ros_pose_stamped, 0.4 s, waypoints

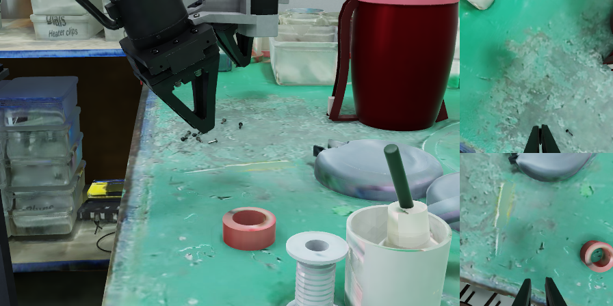R 410 -162 88, 36 15 -92, 35 -93 -1, 16. L 469 143 85, 28 20 -94, 60 -80 1, 5. Camera 420 -713 256, 3 94 -35, 100 -4 -1
right_pose: {position: {x: 0.4102, y: -0.1617, z: 0.0885}, orientation: {x: -0.964, y: -0.176, z: -0.193, w: 0.042}}
right_gripper: {position: 0.0160}
left_pose: {position: {x: 0.4685, y: 0.1426, z: 0.0850}, orientation: {x: -0.933, y: -0.314, z: -0.167, w: 0.048}}
left_gripper: {position: 0.0045}

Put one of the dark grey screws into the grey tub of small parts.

right_pose: {position: {x: 0.4182, y: -0.1160, z: 0.0924}, orientation: {x: -0.968, y: -0.159, z: -0.190, w: 0.035}}
right_gripper: {position: 0.0164}
left_pose: {position: {x: 0.4989, y: 0.1973, z: 0.1265}, orientation: {x: -0.958, y: -0.198, z: -0.207, w: 0.012}}
left_gripper: {position: 0.0019}
